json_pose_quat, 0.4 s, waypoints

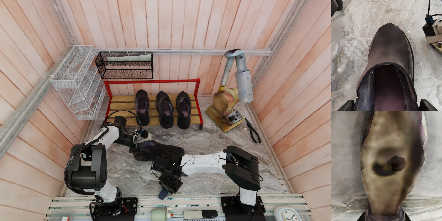R 67 61 14, -26 21 -94, -64 -77 0, 34. L 262 160 115, 1 -83 -56, -100 -1 0, 68. Camera -120 78 871, 64 -2 -77, -1 -100 1
{"right": {"position": [0.067, 0.061, 0.014], "rotation": [0.058, -0.928, 0.333, 0.158], "gripper": 0.034}, "left": {"position": [0.262, 0.160, 0.115], "rotation": [0.328, 0.628, -0.623, 0.332], "gripper": 0.068}}

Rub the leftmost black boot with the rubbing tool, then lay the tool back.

{"right": {"position": [0.070, 0.059, 0.012], "rotation": [0.059, -0.924, 0.346, 0.151], "gripper": 0.000}, "left": {"position": [0.261, 0.162, 0.108], "rotation": [0.320, 0.633, -0.627, 0.321], "gripper": 0.027}}
